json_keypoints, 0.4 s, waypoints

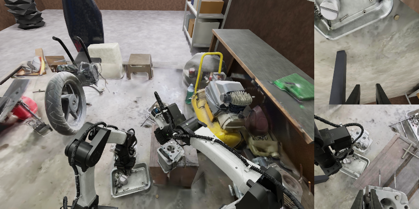R 305 4 527, 38 46 -80, 69 -72 -8, 10. L 204 161 272, -38 -14 -91, -4 -99 17, 21. Camera -84 -14 1118, 70 5 -71, 8 -100 1
{"right": {"points": [258.9, -51.8, 622.9, 294.5, 14.2, 528.1, 315.2, -7.2, 525.6]}, "left": {"points": [250.0, 178.0, 381.9, 203.2, 140.9, 275.9, 204.7, 181.2, 269.0]}}

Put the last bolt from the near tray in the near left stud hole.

{"right": {"points": [281.3, -65.7, 608.8, 296.6, -18.1, 499.0, 313.7, -36.3, 496.4]}, "left": {"points": [225.4, 177.2, 313.2, 193.0, 160.4, 197.0, 216.9, 193.8, 192.8]}}
